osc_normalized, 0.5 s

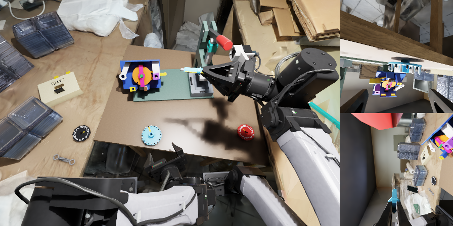R 265 -100 316, 41 91 -1, 0 -1 -100, 7. L 120 25 63, 79 23 -57, -35 93 -12, 87. Camera 32 10 599, 41 -4 -91, -6 -100 1

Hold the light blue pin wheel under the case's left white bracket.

[0.000, 0.000, 0.000, 0.000, 0.000, 0.000, 1.00, 0.001, -0.001, 0.002, 0.000, 0.006, 0.005, -0.88]
